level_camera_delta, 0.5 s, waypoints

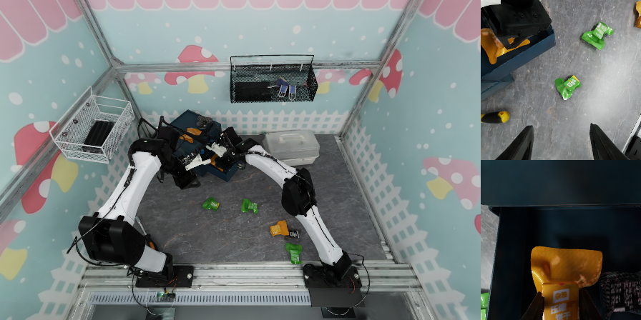R -97 742 582, -52 79 32, 53 1 85, 30. L -173 641 427, 39 90 19, 44 -1 -90, 57. Camera 859, 0 78 63, 100 0 0

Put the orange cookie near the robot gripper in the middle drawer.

R498502501501499500514 L500500500500500500501
